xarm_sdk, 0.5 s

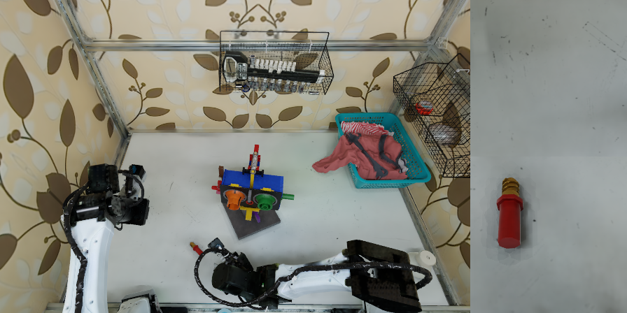R 151 109 57, 59 48 -66, 65 -76 4, 36. L 241 332 213, 46 -7 -89, -14 -99 0, 27. Camera -120 54 893, 63 2 -78, 1 -100 -2
right.set_servo_cartesian([150.7, 109.4, 56.8, 176.9, -48.9, 43.1])
right.set_gripper_position(323)
left.set_servo_cartesian([241.1, 331.6, 212.8, 180.0, -27.7, -8.2])
left.set_gripper_position(248)

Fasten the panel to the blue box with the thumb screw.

right.set_servo_cartesian([142.2, 131.0, 70.4, 182.6, -51.8, 42.7])
right.set_gripper_position(334)
left.set_servo_cartesian([241.2, 331.3, 212.9, 180.0, -27.8, -8.2])
left.set_gripper_position(254)
